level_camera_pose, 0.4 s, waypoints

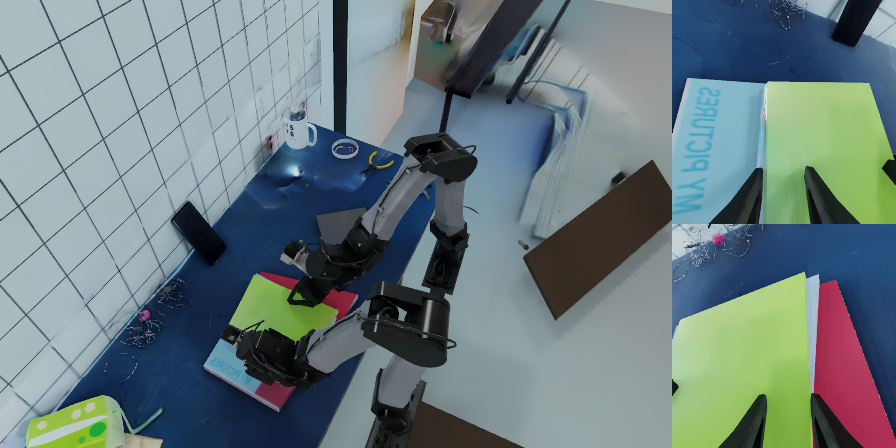R -99 998 668, -71 70 6, 41 34 85, 37. L -175 997 530, -46 65 61, 48 -40 78, 36. Camera 1050, 0 74 67, 100 0 0
R475749417429570506541534585037 L456749383454565561548460578036

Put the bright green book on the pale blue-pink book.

R474748411425566497534543584064 L463751386464563569552453571046
